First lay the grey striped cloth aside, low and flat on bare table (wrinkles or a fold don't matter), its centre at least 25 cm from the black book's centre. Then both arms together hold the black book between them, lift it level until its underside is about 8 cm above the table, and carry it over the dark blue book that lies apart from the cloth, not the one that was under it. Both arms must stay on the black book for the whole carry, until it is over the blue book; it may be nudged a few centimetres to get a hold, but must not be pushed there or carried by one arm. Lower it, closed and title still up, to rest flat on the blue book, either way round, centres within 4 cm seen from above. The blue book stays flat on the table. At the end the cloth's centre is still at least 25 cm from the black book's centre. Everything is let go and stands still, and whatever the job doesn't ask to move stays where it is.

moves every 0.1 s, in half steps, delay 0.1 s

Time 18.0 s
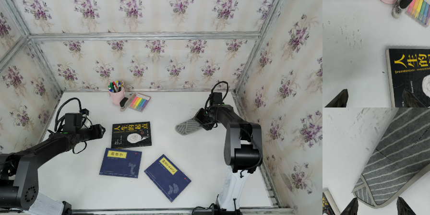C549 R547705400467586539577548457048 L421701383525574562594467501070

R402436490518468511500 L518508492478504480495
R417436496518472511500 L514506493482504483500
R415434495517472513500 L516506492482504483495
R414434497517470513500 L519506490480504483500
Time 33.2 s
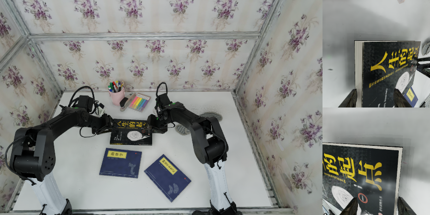C549 R484706388443582508582557501049 L441699387559576527578437507049

R456352495525486531500 L542428482508508485500
R456360495525486531500 L541436483507508487500
R465362485523486531500 L549434475505508487500
R473368477521486530500 L558438467505510487500
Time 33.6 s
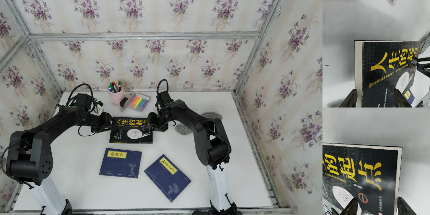C549 R485699387443581510582557502049 L442693385559575529577437506049

R470384478519486530500 L553450470503510488500
R464400481520484528500 L548460475503510486500
R454414486518482527500 L537474482501508488500
R450424487516482527500 L535482484501508488500
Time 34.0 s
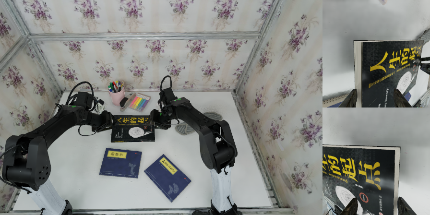C549 R487694386442581513581558502049 L444689383559575529578437505049

R450426487516482527500 L534482486501510488500
R449424489516482527500 L534480486501510488500
R449424489518482527500 L534480486501510486500
R449424489518484527500 L534480488501510486500
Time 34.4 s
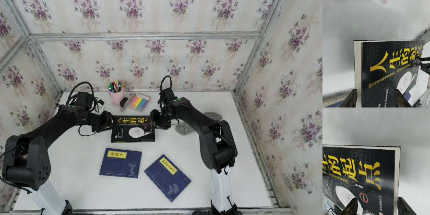C549 R487694386442581512582558503049 L444689383559576529578437506049

R449424489517484529500 L534480488503510486500
R449424489516484527500 L534480488503510486500
R449424489518484527500 L533480490503510486500
R449422491517484529500 L533480490503510486500
R449422491517484529500 L533480490503510486500
R467422467516482529500 L553482468503510486500
R485422445516482529500 L571486446503510486500
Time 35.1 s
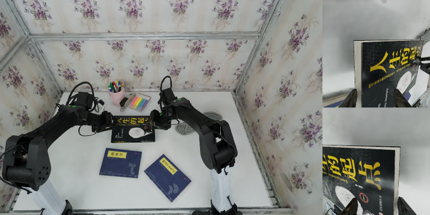C549 R487694385443581512582558502049 L445690382559576528578437506049

R501424428516482529500 L588482427506510485500
R505418429519484532500 L592472430508510483500
R497418439521482532500 L585466447513506483500
R496424443520482534500 L581466454513504483500
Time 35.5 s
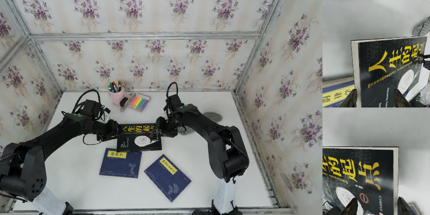C549 R497695373445583510583556500049 L454691369560577524578438506049

R496430443520482534500 L581468454515502483500
R498436440518482533500 L583466455515504481500
R501436436517482533500 L583460457515502481500
R501436436517482533500 L583456463517500480500
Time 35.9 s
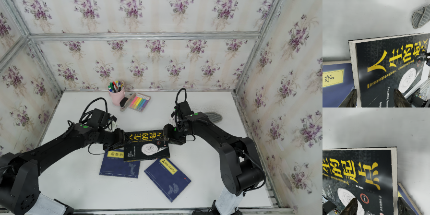C549 R506694363445583512583555501049 L463693357559578521579438506049

R502440435514482534500 L582454469520498478500
R503446429512482534500 L584452469520498476500
R507450423510482533500 L585450472520496476500
R507454421506482532500 L584446478523494475500
